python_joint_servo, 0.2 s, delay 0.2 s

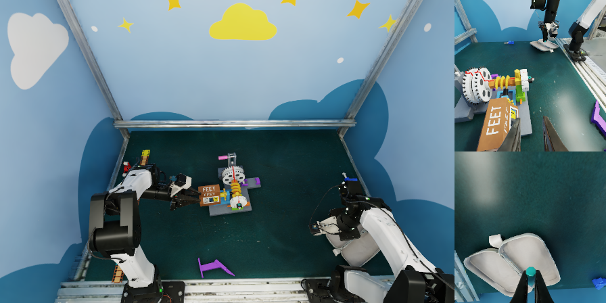R joints -2 65 41 -59 5 -102, 180 -338 86, 9 -10 -99, 99 11 8, 9. L joints 5 100 62 -65 72 106, 279 165 165, -1 -96 -28, -100 1 -1, 24. Camera -112 78 906, 63 -3 -78, -2 -100 2
right.servo_j([-0.028, 1.131, 0.712, -1.034, 0.088, -1.782])
right.gripper.move(0.009)
left.servo_j([0.083, 1.753, 1.090, -1.134, 1.262, 1.853])
left.gripper.move(0.024)

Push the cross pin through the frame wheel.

right.servo_j([0.144, 1.007, 0.761, -1.011, -0.068, -1.287])
right.gripper.move(0.000)
left.gripper.move(0.023)
